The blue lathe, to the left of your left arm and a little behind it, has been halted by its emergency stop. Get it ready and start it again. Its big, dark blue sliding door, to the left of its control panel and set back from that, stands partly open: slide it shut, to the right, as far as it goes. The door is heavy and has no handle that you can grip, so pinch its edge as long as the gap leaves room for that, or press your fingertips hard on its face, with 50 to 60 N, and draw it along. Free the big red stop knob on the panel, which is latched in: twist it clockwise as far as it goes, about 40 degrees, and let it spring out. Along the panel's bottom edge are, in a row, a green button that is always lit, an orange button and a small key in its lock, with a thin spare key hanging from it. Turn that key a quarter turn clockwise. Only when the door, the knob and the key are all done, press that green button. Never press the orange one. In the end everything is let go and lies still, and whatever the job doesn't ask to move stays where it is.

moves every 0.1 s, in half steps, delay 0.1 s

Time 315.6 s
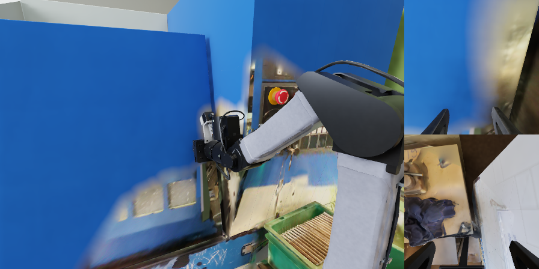C516 R662535152547588510524498403092 L499559409463520591592499538054

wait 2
L490502506
L483502512
L480502518
L482504525
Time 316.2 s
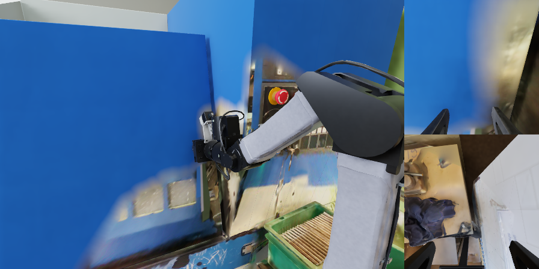C516 R662535152547588510524498403092 L498559409462520590592499539054

L486506527
L487506528
L491508529
L495510530498504500500
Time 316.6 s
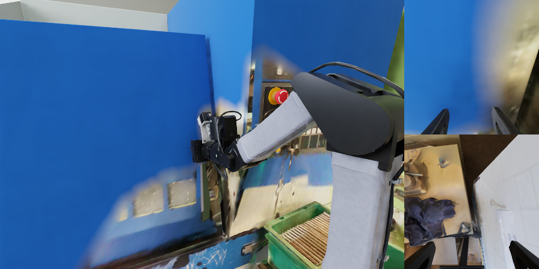C516 R662535152547588510524498403092 L497560411462521590592499539054

L511522542497510497500
L523532550495516497500
L543544563493524494500
L567554577494532492500
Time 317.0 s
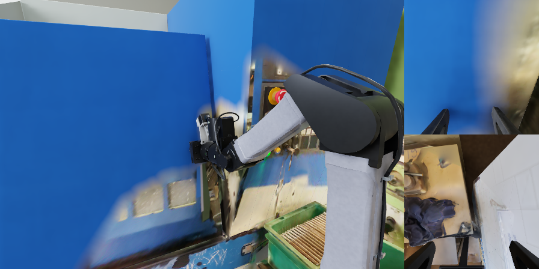C516 R662535152547588510524498403092 L496561412462522590592499539054

L593558585494544490500
L618560593492554488500
L500500500500500500500
L500500500500500500500
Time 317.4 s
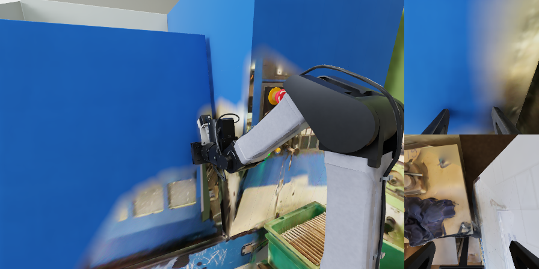C516 R662535152547588510524498403092 L497563412464523590593498538054

L504494509502508500500
L501488513502506500500
L500488510502506500500
L509484490506510501460
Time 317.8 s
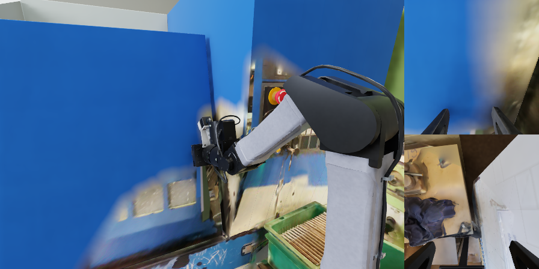C516 R662535152547588510524498403092 L498564412464524590593498538054

L519482471508514502460
L540474431514522503466
L557466402519530506485
L572456383524536510500
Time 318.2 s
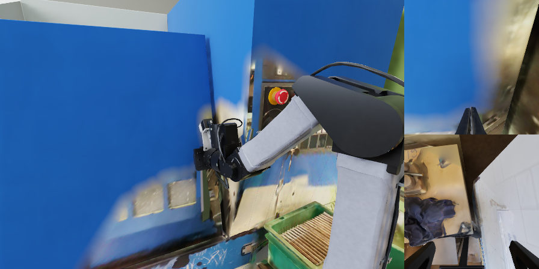C516 R662535152547588510524498403092 L500564404467522592594497534001

L579450381528542511500
L596452386528542511500
L607456391526542512500
L635468420521532509500
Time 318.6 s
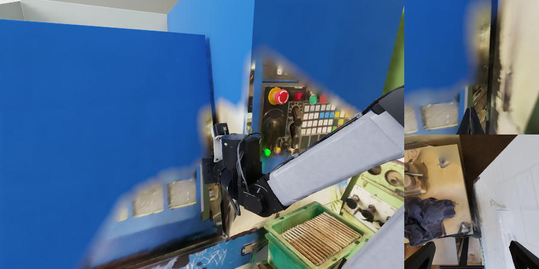C516 R662535152547588510524498403092 L510558382478508597597496522000

L652478446513520505500
L662494482504504501500
L651518504494486492500
L606546522482468488500
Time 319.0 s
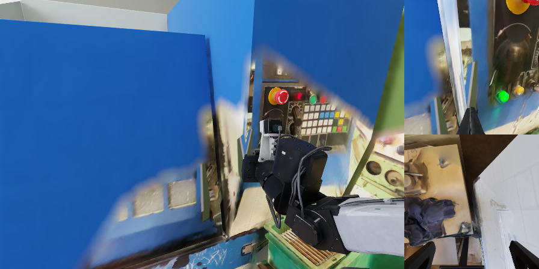C516 R662535152547588510524498403092 L539547372495488599600503505000

L562564535474452490500
L498562545474446496500
L462536549484452500500
L451492534500464502500
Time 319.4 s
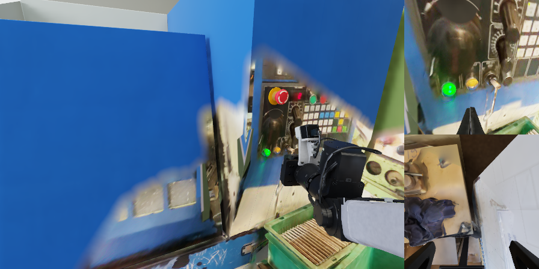C516 R662535152547588510524498403092 L557557378488501599599500512000

L469460520511478498500
L485450511515488499500
L491464510510494500500
L496474509506496499500
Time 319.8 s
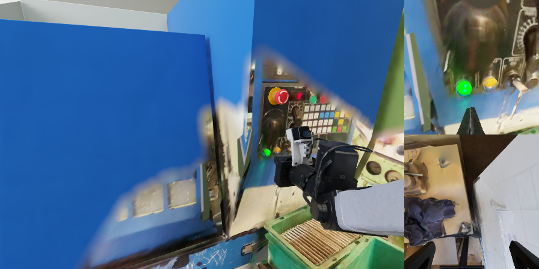C516 R662535152547588510524498403092 L553558380477501597597501523000

L498478510
L498484508
L499492506
hold
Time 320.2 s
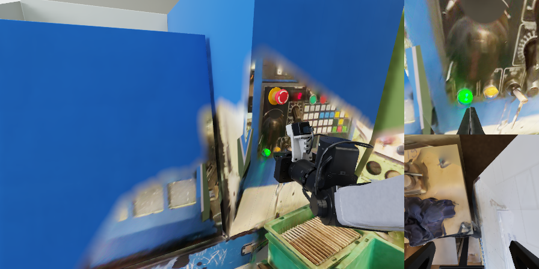C516 R662535152547588510524498403092 L552554381476499597597499524000

hold
hold
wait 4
L496502507498498502500
L493504513496496501500
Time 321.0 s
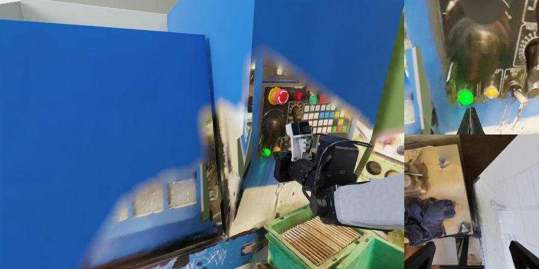C516 R662535152547588510524498403092 L552554381475499597597500525000

L487504522493494503500
L484506523491494502500
L486506524493494503500
L491508521494496501500
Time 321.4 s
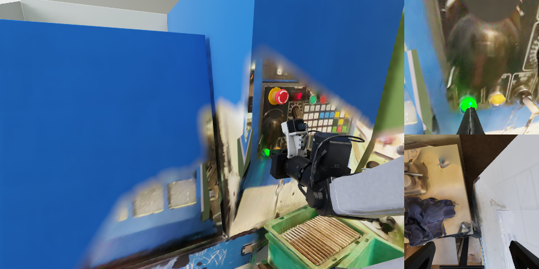C516 R662535152547588510524498403092 L550554385472501596596501528000

L494510517494498501500
L493504515496498501500
L493504513
L493504513496498501500
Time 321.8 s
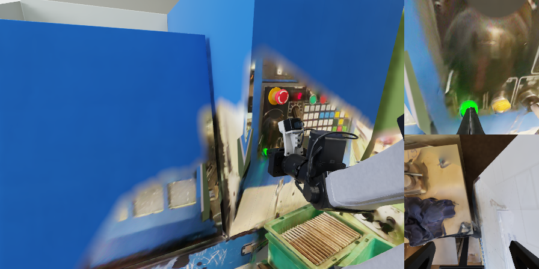C516 R662535152547588510524498403092 L549555387471503596596502529000

L493502513
L493498513
L493498513
L493498513
L498498498
L506498483
L517502453498498502540
L528504424498498502540
L534514405500502500540
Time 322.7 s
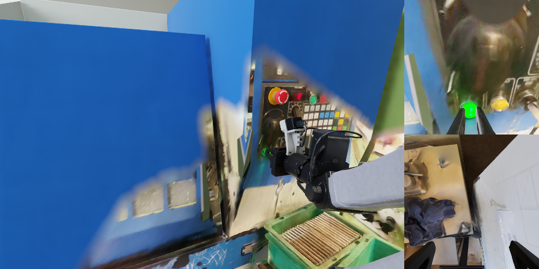C516 R662535152547588510524498403092 L550552384471501596596501529027

L531544402494502501520
L519562424487500505512
L513564443484498507500
L501560469482496508500
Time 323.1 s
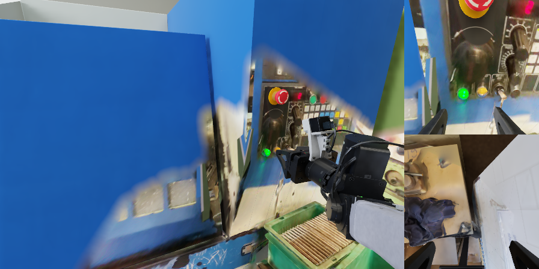C516 R662535152547588510524498403092 L556548370474493596597495525058

L497560485482496508500
L497556493482498508500
L501550494484500507500
L503546495486502507500
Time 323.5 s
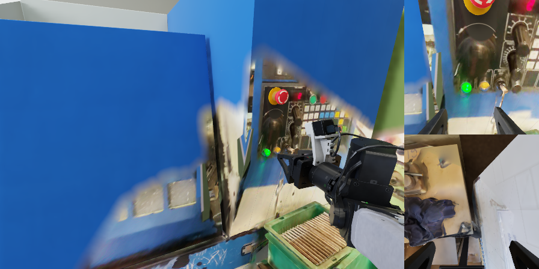C516 R662535152547588510524498403092 L556549368472495596596496527059

L503544495488502508500
L505536497490502506500
L505522497493502503500
L502506498
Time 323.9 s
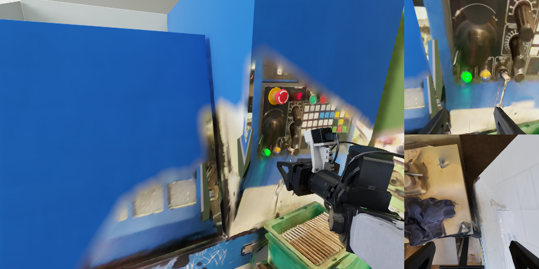C516 R662535152547588510524498403092 L556555368473499596596500527059

hold
hold
hold
hold
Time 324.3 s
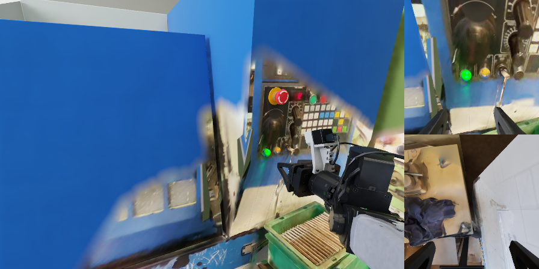C516 R662535152547588510524498403092 L556555367473500596596501527059

hold
hold
hold
hold
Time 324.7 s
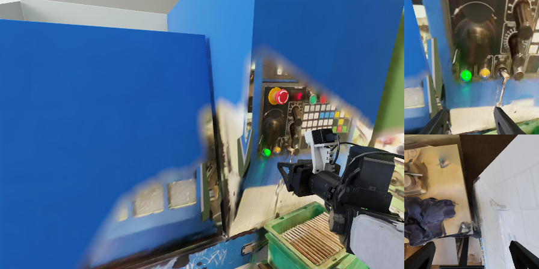C516 R662535152547588510524498403092 L556555367473500596596500527059

hold
hold
hold
hold
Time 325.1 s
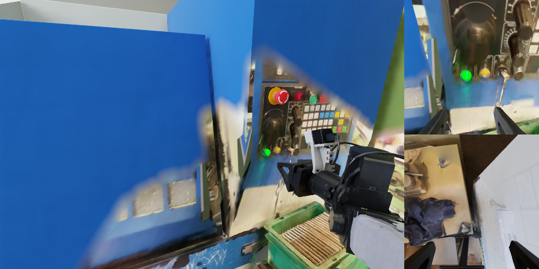C516 R662535152547588510524498403092 L556555367473500596596500527059

hold
hold
hold
hold
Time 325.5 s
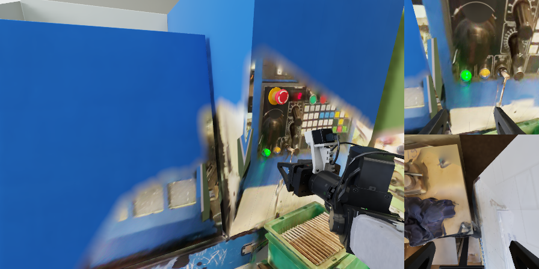C516 R662535152547588510524498403092 L556555367473500596596500527059

done
